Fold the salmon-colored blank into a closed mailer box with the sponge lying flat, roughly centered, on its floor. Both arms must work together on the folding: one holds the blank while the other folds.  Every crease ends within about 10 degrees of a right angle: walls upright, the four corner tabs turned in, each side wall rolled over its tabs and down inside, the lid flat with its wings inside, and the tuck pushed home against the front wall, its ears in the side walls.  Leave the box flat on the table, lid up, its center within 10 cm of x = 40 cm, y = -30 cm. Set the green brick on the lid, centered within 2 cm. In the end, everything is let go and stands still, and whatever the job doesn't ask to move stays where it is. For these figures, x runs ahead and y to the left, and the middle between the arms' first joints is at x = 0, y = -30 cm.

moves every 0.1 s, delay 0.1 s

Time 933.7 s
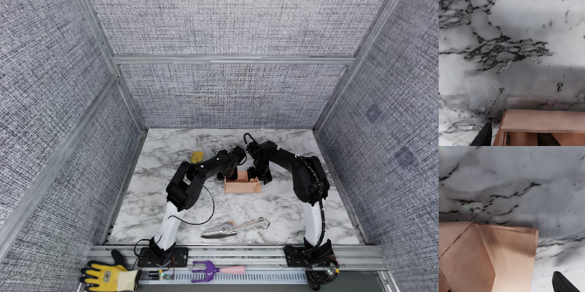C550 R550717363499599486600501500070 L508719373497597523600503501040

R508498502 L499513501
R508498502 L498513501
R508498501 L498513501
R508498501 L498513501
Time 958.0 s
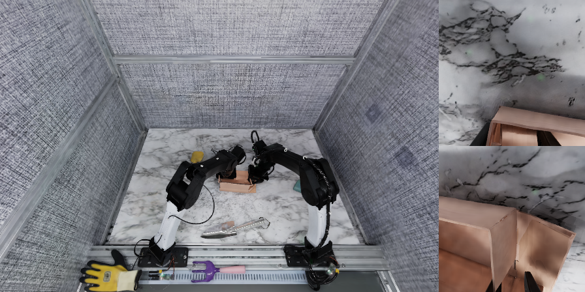C550 R540714362465593486593534489022 L506718376492596528600507503040

R519489497503498489506 L504513495494502497500
R514487496504498492500 L504513495494502497500
R508487495505498494500 L504513495494502497500
R504488492504499496500 L504513495494502497500
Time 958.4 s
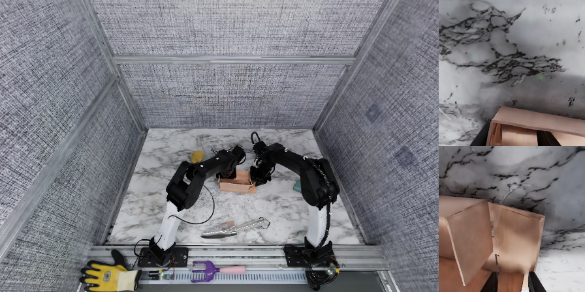C550 R543713360472595486596527489027 L506718376492596528600507503040

R499491493503499498500 L504513495494502497500
R497493498503500500500 L504513495494502497500
R495493504504500502500 L504513495494502497500
R494492507504500504500 L504513495494502497500
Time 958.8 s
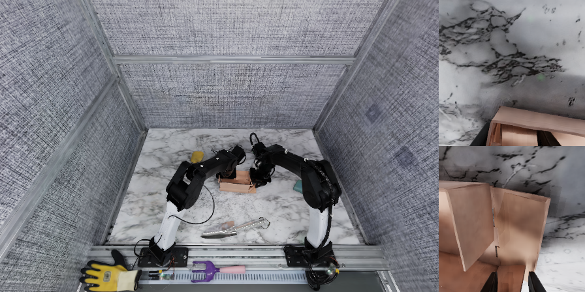C550 R543713358473595486596526491028 L506718376492596528600507503040

R492492508504500507500 L504513495494502497500
R490493509503500509500 L504513495494502497500
R490494509503501511494 L504513495494502497500
R489495508502500511494 L504513495494502497500
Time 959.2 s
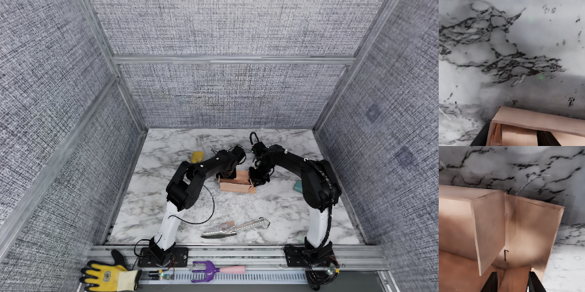C550 R540713360467594488594532491026 L506718376492596528600507503040

R492495506502500509500 L504513495494502497500
R492495507502500506500 L504513495494502497500
R493497506502499504500 L504513495494502497500
R492497506502499503500 L504513495494502497500
